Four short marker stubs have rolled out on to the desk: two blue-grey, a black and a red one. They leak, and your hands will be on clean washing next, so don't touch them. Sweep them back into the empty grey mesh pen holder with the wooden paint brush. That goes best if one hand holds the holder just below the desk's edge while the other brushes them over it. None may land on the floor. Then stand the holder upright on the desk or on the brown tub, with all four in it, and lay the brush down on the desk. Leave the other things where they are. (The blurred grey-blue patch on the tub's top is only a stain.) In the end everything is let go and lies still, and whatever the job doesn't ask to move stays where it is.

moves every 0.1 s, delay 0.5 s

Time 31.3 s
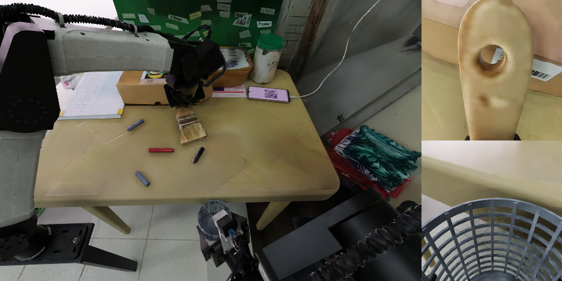C553 R504636285449527582585499553085 L481605368482583554593496537025

L498502498
hold
hold
hold
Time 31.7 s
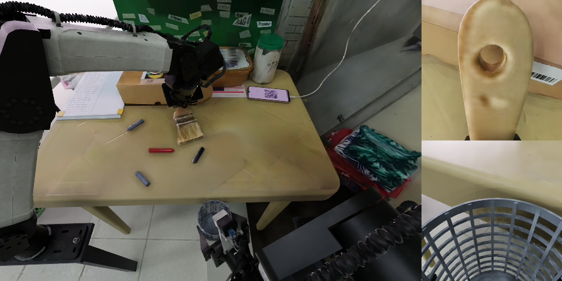C553 R504636285449527582585499553085 L479603368479580556593498538025

L502501501
L502500501
L502501501
L502500501
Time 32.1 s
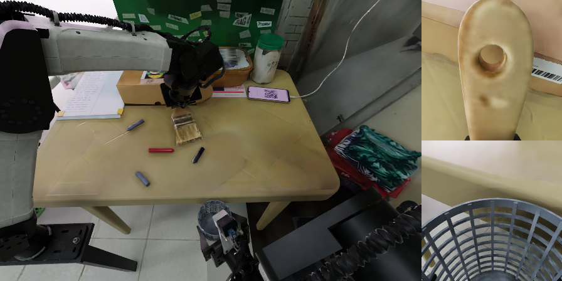C553 R504636285449527582585499553085 L478604367477581554592501538025

L502500501
L502500501
hold
L501502500
L500502500
L501503500
L502502498
L503502497
L505505495
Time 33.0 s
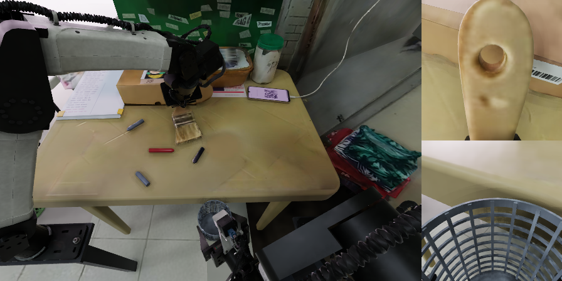C553 R504636285449527582585499553085 L478603367477581555592500538025

L507509492
L508511490
L508512488
L509511484
L509510479
L508510473499499503490
L508508468499499504490
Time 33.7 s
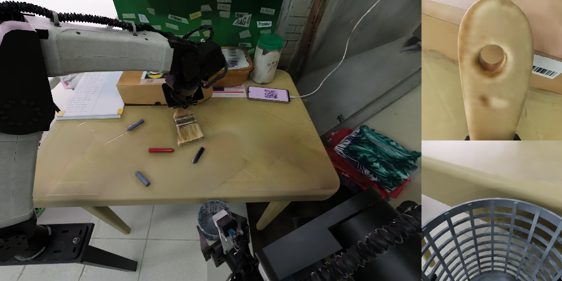C553 R504636285449527582585499553085 L480603366478581555593499538025

L506508466499499504490
L503507464499498504490
L500507464500497505490
L499505465500497504490
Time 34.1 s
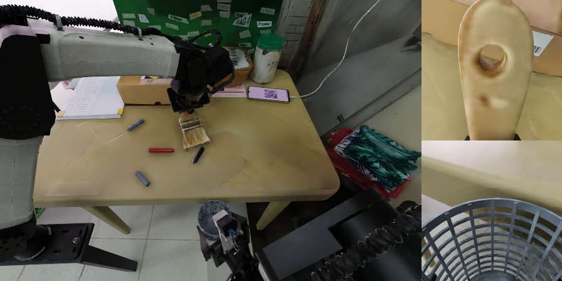C553 R504636285449527582585499553085 L485603361481581556593497537025

L499503465500497504490
L499503465500497504490
L499503466501497504490
L499503466501497505490
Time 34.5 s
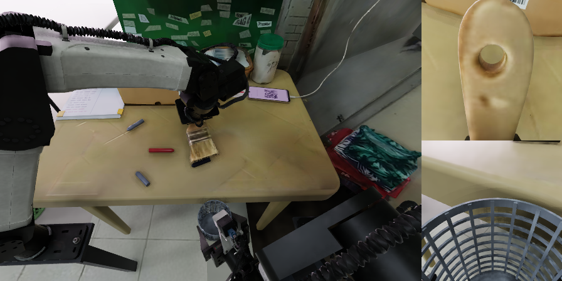C553 R504636285449527582585499553085 L491604351482581555593497536025

L498504469501498505490
L497506471501498505490
L497507475501497505490
L497507477501497505490
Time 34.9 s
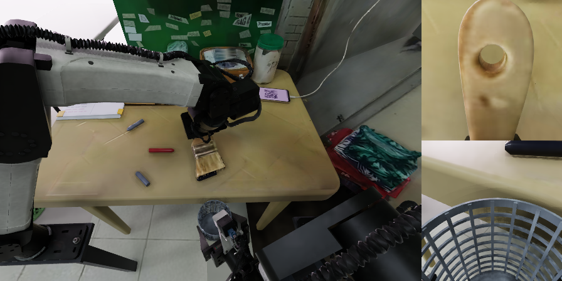C553 R504636285449527582585499553085 L496605340482582555593497536025

L497505479501498506490
L498504480500498506490
L496504485500498507490
L493505488500498508490
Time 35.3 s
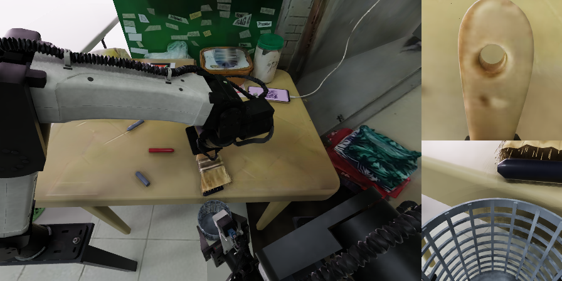C553 R504636285449527582585499553085 L499605329482582555593496536025

L488500498500498508490
L484494507500499509490
L476487520500499508490
L468482530500499508490
